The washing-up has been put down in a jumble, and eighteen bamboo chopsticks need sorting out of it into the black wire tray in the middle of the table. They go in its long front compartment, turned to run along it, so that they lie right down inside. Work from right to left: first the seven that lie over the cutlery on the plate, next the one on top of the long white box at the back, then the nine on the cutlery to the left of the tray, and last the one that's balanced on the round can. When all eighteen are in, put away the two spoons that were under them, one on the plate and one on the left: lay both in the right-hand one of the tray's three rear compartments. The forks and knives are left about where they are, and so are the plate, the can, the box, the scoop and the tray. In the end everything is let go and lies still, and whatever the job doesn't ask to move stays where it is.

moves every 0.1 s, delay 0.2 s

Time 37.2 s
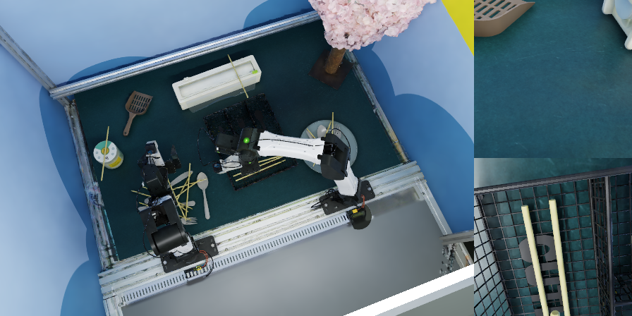C572 R513813342499600499471501596004 L435825365486538591597489520093

R499553497500496499497
R496544497500496500497
R494529497500497501497
R497520497499497501497
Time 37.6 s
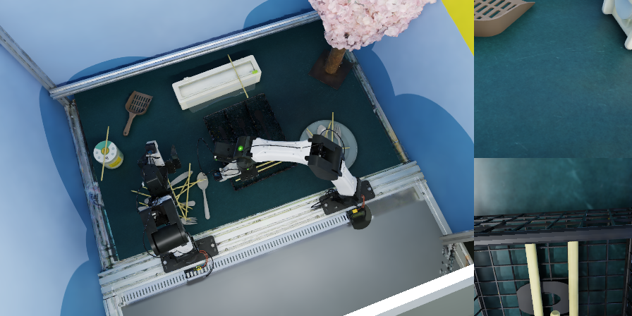C572 R513829341503600499463502593004 L435825365486538591597489520093

R499516496499497500497
R502515495499497498497
R504514495499497497497
R504514495499497497497
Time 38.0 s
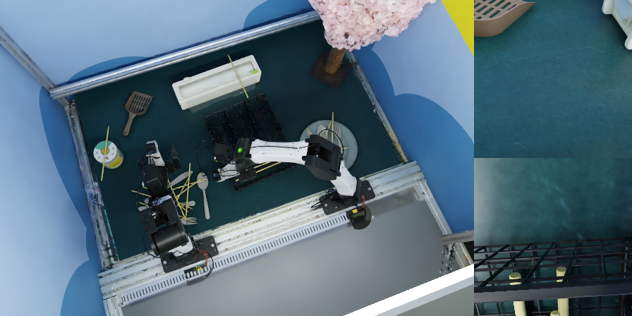C572 R511832341500600500463500593004 L435825365486538591597489520093

R504513495499498497497
R504509496499498498497
R501504498
hold
